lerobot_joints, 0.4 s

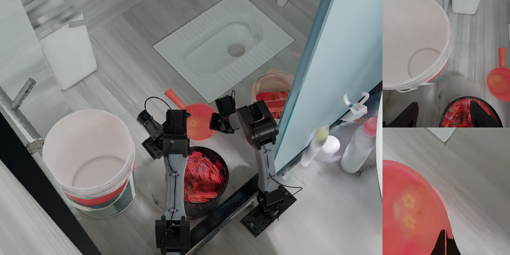R joints -19 122 55 5 -4 33, 407 -347 126, 47 -9 -88, -70 -64 -31, 3. L joints -42 106 114 -68 -30 -40, 382 -13 472, 66 9 -75, 12 -99 -1, 62. Camera -224 349 1874, 35 -31 -89, -66 -75 0
{"right_j1.pos": -18.7, "right_j2.pos": 121.9, "right_j3.pos": 55.2, "right_j4.pos": 5.0, "right_j5.pos": -3.7, "right_j6.pos": 33.5, "right_grip.pos": 4, "left_j1.pos": -42.1, "left_j2.pos": 106.4, "left_j3.pos": 114.3, "left_j4.pos": -67.9, "left_j5.pos": -30.4, "left_j6.pos": -40.3, "left_grip.pos": 67}

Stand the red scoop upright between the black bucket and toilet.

{"right_j1.pos": -21.0, "right_j2.pos": 128.4, "right_j3.pos": 52.8, "right_j4.pos": 11.8, "right_j5.pos": -6.7, "right_j6.pos": 27.9, "right_grip.pos": 0, "left_j1.pos": -42.1, "left_j2.pos": 106.4, "left_j3.pos": 114.3, "left_j4.pos": -67.7, "left_j5.pos": -30.4, "left_j6.pos": -40.3, "left_grip.pos": 67}
